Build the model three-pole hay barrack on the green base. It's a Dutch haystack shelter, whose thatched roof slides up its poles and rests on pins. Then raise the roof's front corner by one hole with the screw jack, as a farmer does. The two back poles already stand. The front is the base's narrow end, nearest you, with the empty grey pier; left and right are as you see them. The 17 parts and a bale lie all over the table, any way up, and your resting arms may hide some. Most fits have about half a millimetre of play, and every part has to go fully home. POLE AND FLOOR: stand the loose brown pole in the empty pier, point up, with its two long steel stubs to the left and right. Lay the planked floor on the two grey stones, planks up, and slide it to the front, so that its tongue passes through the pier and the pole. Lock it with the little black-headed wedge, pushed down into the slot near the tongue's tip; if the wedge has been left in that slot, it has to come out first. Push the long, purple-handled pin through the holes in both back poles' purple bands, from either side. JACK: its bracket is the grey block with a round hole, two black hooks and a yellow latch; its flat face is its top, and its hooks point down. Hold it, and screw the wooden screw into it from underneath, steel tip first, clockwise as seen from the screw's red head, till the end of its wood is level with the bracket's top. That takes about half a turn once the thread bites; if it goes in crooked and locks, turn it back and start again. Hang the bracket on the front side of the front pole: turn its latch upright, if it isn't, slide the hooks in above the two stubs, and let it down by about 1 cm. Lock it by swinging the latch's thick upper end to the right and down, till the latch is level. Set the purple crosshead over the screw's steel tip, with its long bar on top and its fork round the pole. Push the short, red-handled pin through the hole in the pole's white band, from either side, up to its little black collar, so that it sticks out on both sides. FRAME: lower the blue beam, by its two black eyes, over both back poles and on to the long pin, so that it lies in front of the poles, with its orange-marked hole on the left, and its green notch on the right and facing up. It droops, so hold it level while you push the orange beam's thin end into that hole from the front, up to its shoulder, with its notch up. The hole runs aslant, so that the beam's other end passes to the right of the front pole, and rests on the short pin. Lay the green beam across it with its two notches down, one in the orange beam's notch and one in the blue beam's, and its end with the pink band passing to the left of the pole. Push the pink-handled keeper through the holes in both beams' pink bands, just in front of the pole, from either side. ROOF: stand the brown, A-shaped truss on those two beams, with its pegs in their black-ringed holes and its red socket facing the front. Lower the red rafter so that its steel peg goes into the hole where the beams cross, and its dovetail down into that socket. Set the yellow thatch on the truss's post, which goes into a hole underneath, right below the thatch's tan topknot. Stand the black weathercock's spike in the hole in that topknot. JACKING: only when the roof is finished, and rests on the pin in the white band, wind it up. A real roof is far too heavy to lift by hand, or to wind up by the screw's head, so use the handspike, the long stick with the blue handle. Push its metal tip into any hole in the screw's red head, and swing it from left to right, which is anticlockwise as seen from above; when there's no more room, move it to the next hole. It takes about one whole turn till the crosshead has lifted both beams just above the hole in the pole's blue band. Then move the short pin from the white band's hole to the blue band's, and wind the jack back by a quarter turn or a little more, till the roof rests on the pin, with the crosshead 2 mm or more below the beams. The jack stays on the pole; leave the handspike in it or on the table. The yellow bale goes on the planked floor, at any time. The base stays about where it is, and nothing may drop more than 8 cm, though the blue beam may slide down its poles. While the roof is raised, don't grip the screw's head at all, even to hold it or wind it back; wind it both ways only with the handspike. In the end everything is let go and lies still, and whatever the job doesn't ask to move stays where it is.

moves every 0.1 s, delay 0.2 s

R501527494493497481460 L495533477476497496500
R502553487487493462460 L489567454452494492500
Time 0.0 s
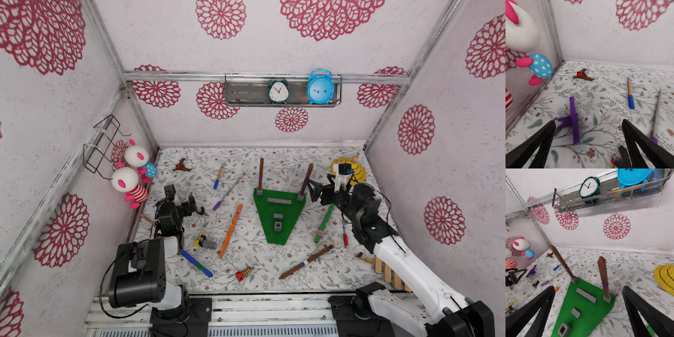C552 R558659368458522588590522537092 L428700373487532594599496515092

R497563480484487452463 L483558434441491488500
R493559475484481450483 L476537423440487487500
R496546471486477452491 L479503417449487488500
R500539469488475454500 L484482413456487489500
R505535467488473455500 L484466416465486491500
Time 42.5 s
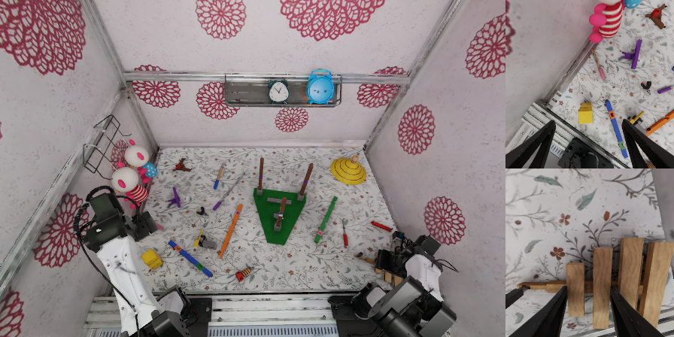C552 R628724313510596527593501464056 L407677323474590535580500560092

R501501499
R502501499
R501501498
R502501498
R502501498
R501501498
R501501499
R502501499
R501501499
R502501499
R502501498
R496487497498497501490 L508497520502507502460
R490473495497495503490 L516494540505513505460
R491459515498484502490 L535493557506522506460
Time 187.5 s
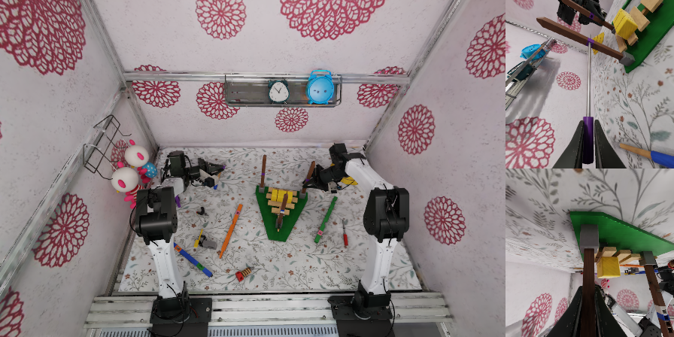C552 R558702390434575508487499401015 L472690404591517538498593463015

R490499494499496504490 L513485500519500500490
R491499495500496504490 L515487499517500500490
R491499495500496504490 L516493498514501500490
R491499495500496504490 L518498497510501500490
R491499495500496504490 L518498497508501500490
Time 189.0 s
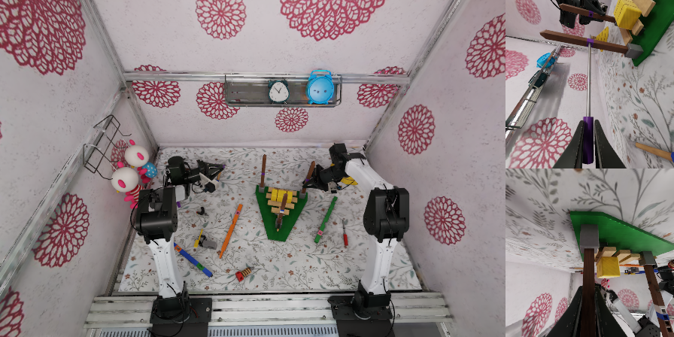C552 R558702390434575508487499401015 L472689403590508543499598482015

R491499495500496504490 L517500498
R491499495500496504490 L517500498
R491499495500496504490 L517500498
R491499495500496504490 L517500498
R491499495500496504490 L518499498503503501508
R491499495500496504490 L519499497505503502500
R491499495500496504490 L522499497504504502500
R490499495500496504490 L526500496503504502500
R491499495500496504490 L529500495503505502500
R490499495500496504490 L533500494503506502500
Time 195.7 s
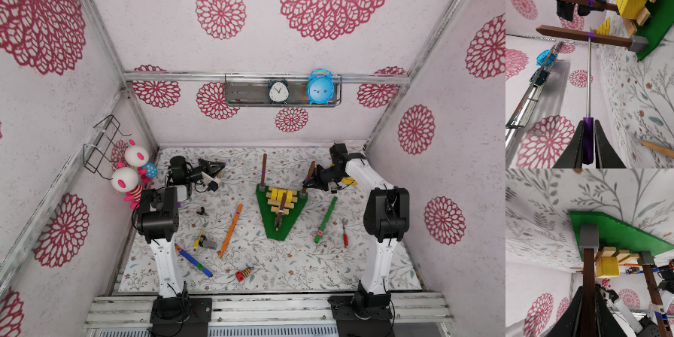C552 R558702390434575508486498401015 L472688405588508548498599487016

R490499495500495504490 L486502503502497502500
R490499495500495504490 L486502503502497502500
R490499495501495504490 L488502503502497502500
R490499495501495504490 L489502503502498502500
R489499495500495504490 L489502503502497502500
R490499494500495504490 L489502503502497502500
R490499495500495504490 L489502503502497502500
R490499495500495504490 L489502503502497501500
R490499495500495504490 L490502503501497501500
R490499495500495504490 L491502503
R491499494500496504490 L492502503
R492499494500496504490 L493502504499497501500
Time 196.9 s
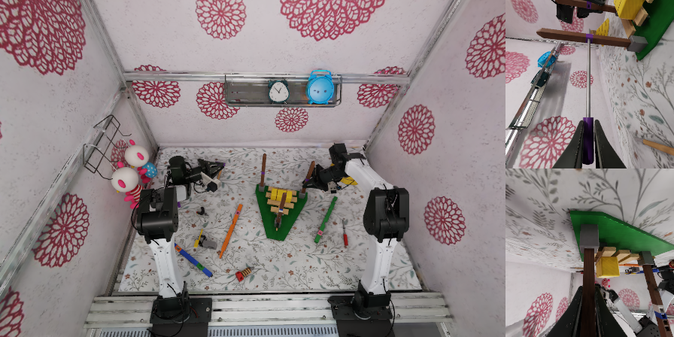C552 R557702391434574508486499401015 L472688405588508547497599489016

R493499494500496504490 L494502504499497500500
R494499494500496503490 L495502504499497500500
R494499494500496503490 L496502504499497500500
R494499494500496503490 L496502504499497500500
R494499494500496503490 L496502504499497500500
R494499494500496503490 L496502504499497500500
R494499494500496503490 L496502504
R494499494500496503490 L496502504
R494499494500496503490 L496502504
R495499494500496503490 L497501504
R496499495500497503490 L498501503
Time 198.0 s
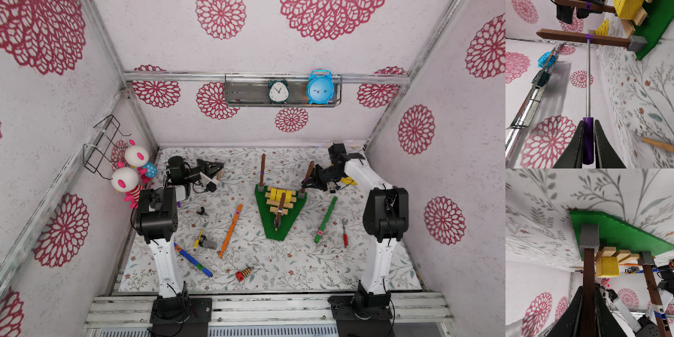C552 R557702391433574508487499401015 L471688405588508547497599489016

R496499495500497503490 L498501503
R496499495500497502490 L498501503
R496499495499497502490 L498501503
R497499495499497502490 L499501502
R497499495499497502490 L499501502
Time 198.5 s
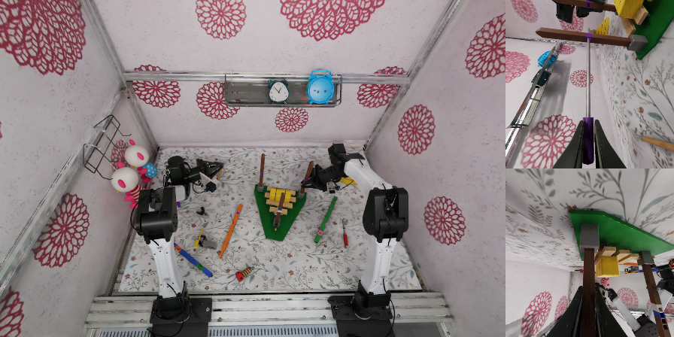C552 R556702390433573508487499401015 L471688405588508547497599489016

R497499495500497502490 L499501502
R497499495500497502490 L499501502
R498499495499497501490
R498499495
R498499495
R498499495
R498500495
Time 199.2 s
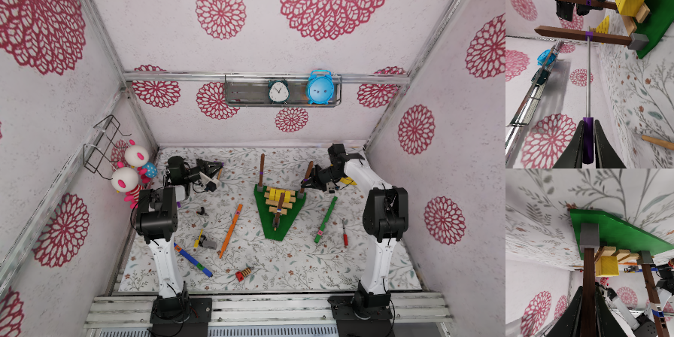C552 R556702390432573508488499401015 L470688405587508548497599489016

R498500495
R499500496
R499499496
R499500496
R500500496
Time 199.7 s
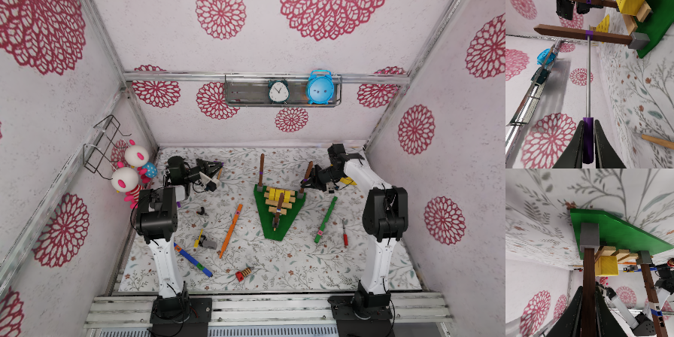C552 R555702390431572507489499401015 L470688406587508549497599489016

R500500496
R500500496 L501502499499501500508
R500500496 L500504498
R500500496 L506503496499503500500
R500500496 L512501495499505500500
R500500496 L514502493499506500500
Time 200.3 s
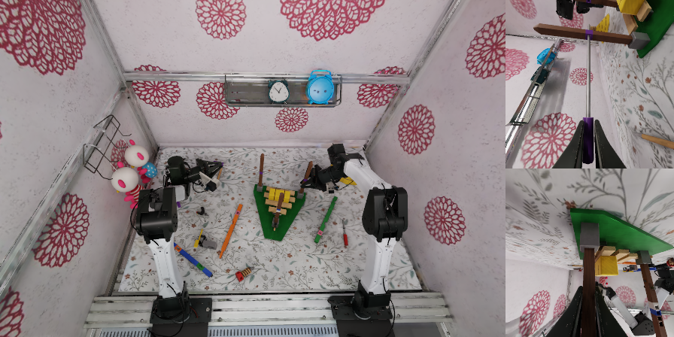C552 R555702390431572507489499401015 L470688406587508549497599489016

R500500496 L516502491499507500500
R500500496 L516503491499507500500
R500500496 L517504490498507500500
R500500496 L518505491498507500500
R500500496 L519506492497506500500
R500500496 L521505493497506500500
R500500496 L523504494498506500500
R500500496 L527502492498507500500
R500500496 L528501490499508499500
R500500496 L529501489499509499500
R500500496 L531502487499511499500
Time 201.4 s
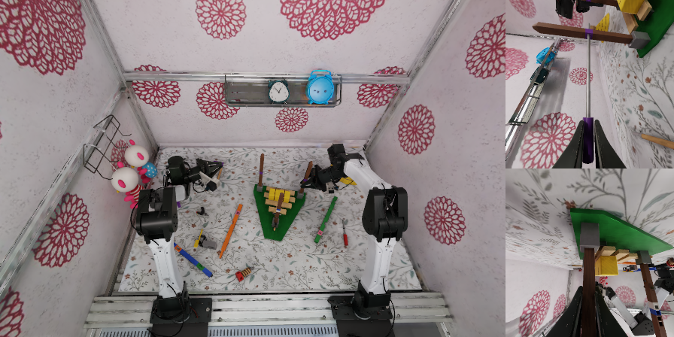C552 R555702390431572507489499401015 L470688406586509550497599488016

R500500496 L532503486498511499500
R500500496 L532504485498511499500
R500500497 L533503486498511499500
R500500497 L535502487498510499500
R500500496 L535502486498511499500
R500500497 L535503486498511499500
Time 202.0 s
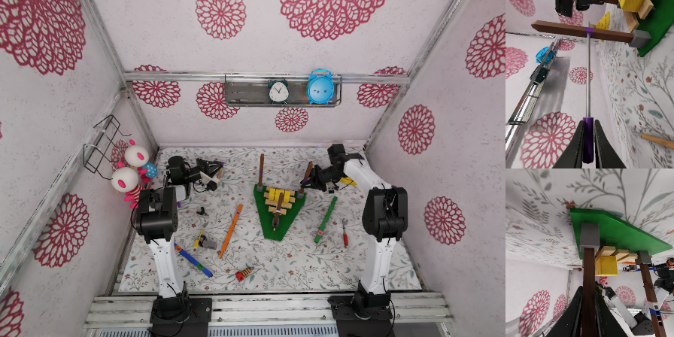C552 R555702390431572507489499401015 L470688407586509550497599488016

R500500497 L535503485498512499500
R500500497 L535502484498512499500
R500500497 L535502484498512499500
R500500497 L535502483498513499500
R501500497 L535502483498513499500
